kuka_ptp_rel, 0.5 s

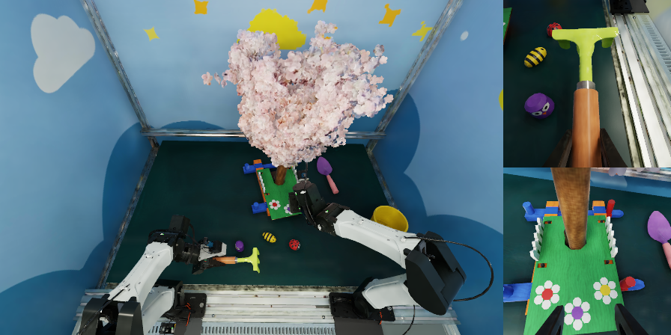R joints 43 82 50 -10 24 18, 348 -116 139, 78 9 -61, 15 -99 4, 47. L joints -4 57 23 -50 57 81, 120 155 81, 0 -84 -55, -100 0 1, 22. Camera -126 62 870, 64 0 -77, 1 -100 1

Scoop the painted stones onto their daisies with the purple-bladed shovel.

R: PTP_REL {A1 -13.48, A2 -1.70, A3 -4.11, A4 4.48, A5 -10.72, A6 -8.84}
R: GRIP(48.2)
L: PTP_REL {A1 -0.12, A2 -0.04, A3 0.06, A4 -0.01, A5 0.00, A6 0.00}
L: GRIP(0.0)
